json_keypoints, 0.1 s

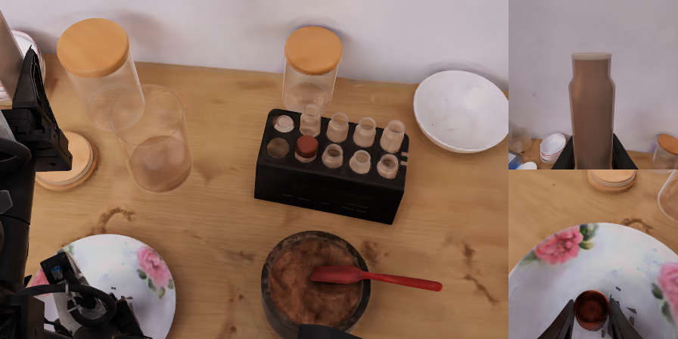R 280 224 44, 69 23 -68, 34 -94 3, 31. L 392 205 398, 99 -10 12, -10 -99 1, 29. Camera 41 42 799, 48 -7 -88, -14 -99 0
{"right": {"points": [196.8, 196.3, 126.2, 271.3, 248.0, 43.6, 288.6, 200.0, 44.9]}, "left": {"points": [273.8, 217.3, 383.4, 389.7, 180.7, 398.0, 394.8, 229.6, 397.6]}}

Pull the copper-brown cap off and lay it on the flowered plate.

{"right": {"points": [198.4, 209.1, 130.6, 276.2, 254.2, 49.4, 287.6, 222.5, 49.7]}, "left": {"points": [273.8, 217.2, 383.3, 390.5, 188.2, 397.9, 394.0, 222.0, 397.6]}}
